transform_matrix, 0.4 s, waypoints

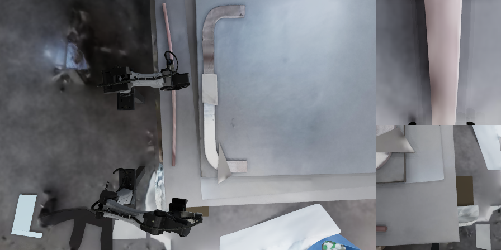R 279 -299 310, 48 0 -88, -2 -100 -2, 92. L 235 268 16, 13 0 -99, 99 4 13, 37. Camera 240 68 2000, 3 0 -100, 100 -2 3
right matrix: 0.878 -0.019 0.478 0.279 -0.024 -1.000 0.004 -0.299 0.478 -0.015 -0.878 0.310; gripper: 0.092
left matrix: -0.040 0.991 0.129 0.235 0.999 0.040 0.004 0.268 -0.001 0.129 -0.992 0.016; gripper: 0.037

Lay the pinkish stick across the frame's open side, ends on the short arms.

right matrix: 0.878 -0.018 0.479 0.279 -0.024 -1.000 0.005 -0.299 0.478 -0.016 -0.878 0.310; gripper: 0.093
left matrix: -0.040 0.992 0.123 0.237 0.999 0.040 0.003 0.268 -0.002 0.123 -0.992 0.012; gripper: 0.000
